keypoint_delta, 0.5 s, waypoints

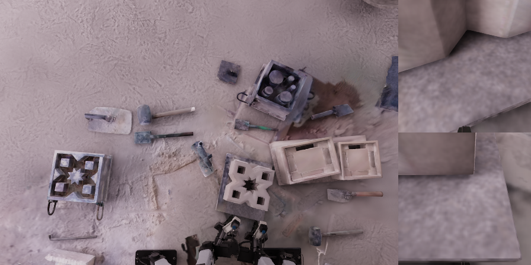R 381 1368 -309, 18 60 78, 97 2 -24, 0. L 249 1348 -276, 48 55 69, 82 1 -58, 0. Camera 1377, 6 99 12, 100 -6 0

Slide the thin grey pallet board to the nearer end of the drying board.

R501500501521479510520480507 L494505498505501495506501496
